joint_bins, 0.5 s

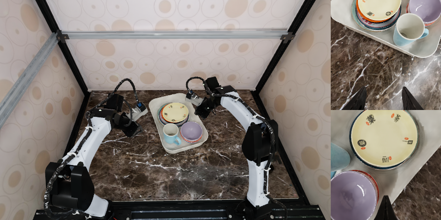R joints 19 123 112 -58 -16 -37, 463 -114 138, 24 37 -90, 84 -55 0, 0. L joints -8 87 74 -51 24 35, 346 181 187, 34 -47 -82, -76 -64 5, 49. Camera -116 67 894, 62 -2 -78, -2 -100 1

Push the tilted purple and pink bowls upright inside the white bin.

129 137 141 125 127 127 0 137 120 122 125 129 132 138
